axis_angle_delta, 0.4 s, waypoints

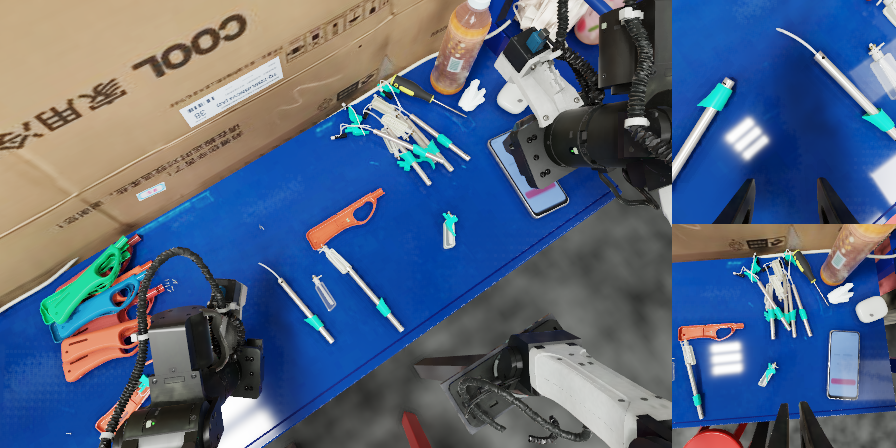R 255 -313 241, 46 0 -89, 0 -100 0, 8. L 235 98 51, 27 -31 -91, -58 -81 11, 44. Camera 145 0 742, 25 -15 -96, -51 -86 1

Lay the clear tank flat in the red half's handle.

right position: 0.0 0.0 0.0; gripper: 0.9
left position: 1.8 -12.5 1.2; rotation: 0.22 0.12 0.97 33.6; gripper: 4.5
